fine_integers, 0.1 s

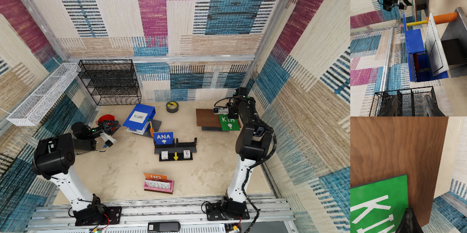R 521 -421 109, 46 0 -89, 89 -6 46, 0. L 428 273 150, 46 -89 0, 12 6 -99, 38. Camera -66 -59 784, 65 -1 -76, -3 -100 -1
52146,-42089,10911,20116,19015,4913,0,42822,27328,14982,-3380,19290,-18703,3787

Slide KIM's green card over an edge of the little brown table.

52274,-42585,12703,19782,18629,4984,0,42931,27252,14088,-3607,19428,-18874,3836
